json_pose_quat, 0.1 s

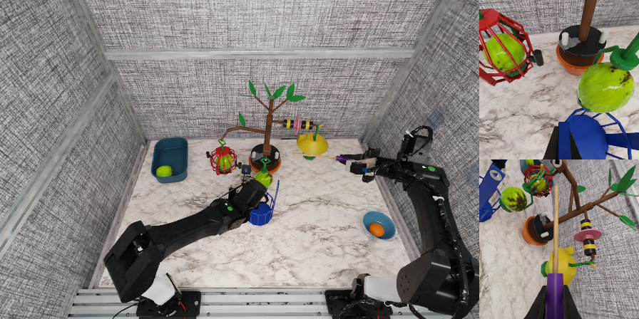R 354 -264 314, 61 69 -39, 61 -9 79, 16. L 334 51 176, 82 -11 -56, -14 -99 0, 4. Camera -123 70 887, 64 0 -77, 0 -100 -1
{"right": {"position": [0.354, -0.264, 0.314], "rotation": [0.048, 0.492, 0.672, 0.552], "gripper": 0.016}, "left": {"position": [0.334, 0.051, 0.176], "rotation": [0.031, 0.880, -0.062, 0.471], "gripper": 0.004}}

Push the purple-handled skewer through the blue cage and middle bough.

{"right": {"gripper": 0.000}, "left": {"position": [0.357, 0.045, 0.180], "rotation": [0.039, 0.877, -0.066, 0.474], "gripper": 0.000}}
